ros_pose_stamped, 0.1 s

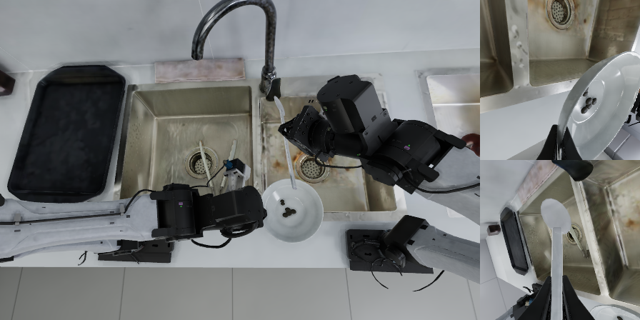R 220 -52 191, 39 59 -70, -24 -67 -70, 13. L 59 -6 89, 10 -56 -82, 11 -81 57, 6. Camera 0 1 710, 29 7 -96, 3 -100 -6
right_pose: {position: {x: 0.2203, y: -0.0525, z: 0.1909}, orientation: {x: -0.903, y: 0.189, z: -0.144, w: 0.357}}
right_gripper: {position: 0.0126}
left_pose: {position: {x: 0.0592, y: -0.0061, z: 0.0895}, orientation: {x: 0.952, y: 0.066, z: 0.031, w: 0.297}}
left_gripper: {position: 0.0059}

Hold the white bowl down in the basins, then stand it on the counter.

right_pose: {position: {x: 0.2323, y: -0.0216, z: 0.1868}, orientation: {x: -0.904, y: 0.167, z: -0.182, w: 0.349}}
right_gripper: {position: 0.0000}
left_pose: {position: {x: 0.0386, y: 0.0269, z: 0.0786}, orientation: {x: 0.956, y: 0.070, z: 0.039, w: 0.281}}
left_gripper: {position: 0.0000}
